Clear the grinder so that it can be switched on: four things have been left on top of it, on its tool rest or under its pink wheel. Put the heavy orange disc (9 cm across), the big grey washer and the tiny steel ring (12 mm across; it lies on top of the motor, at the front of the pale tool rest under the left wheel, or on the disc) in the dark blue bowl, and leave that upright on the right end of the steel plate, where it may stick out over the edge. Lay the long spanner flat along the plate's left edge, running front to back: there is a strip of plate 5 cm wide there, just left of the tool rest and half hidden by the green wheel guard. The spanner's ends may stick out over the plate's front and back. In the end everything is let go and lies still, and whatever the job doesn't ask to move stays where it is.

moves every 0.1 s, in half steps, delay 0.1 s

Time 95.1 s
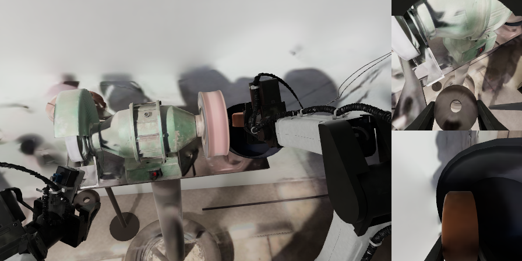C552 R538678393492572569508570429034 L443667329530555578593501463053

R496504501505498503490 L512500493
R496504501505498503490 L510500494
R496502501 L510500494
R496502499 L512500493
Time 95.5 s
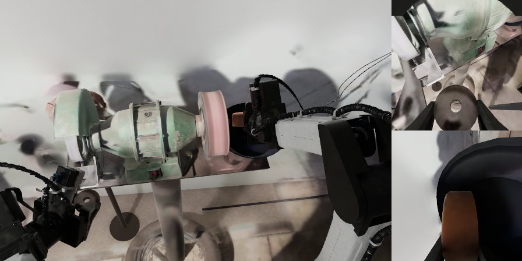C552 R538678393492571570508571430034 L443667329530555578593501463053

R496502499 L512500493
R496502499 L510500492
R496502499 L510500492
L512500495
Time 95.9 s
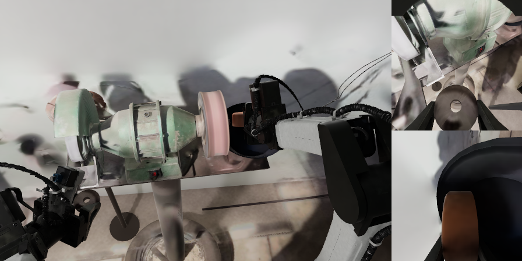C552 R538678393492570571508571430034 L443667329531555577593501463053

L510498494
L510498494
L510498494
L510498494
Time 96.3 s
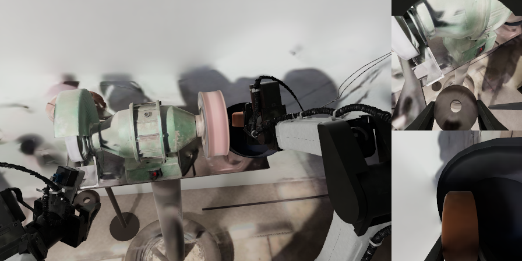C552 R538678393491570571507572431034 L443667329531556577593501463053

R499506496498500501490 L510498494
R502512492494500499490 L509498496
R502516490492500498490 L509496498
R503520486490500498490 L506494499
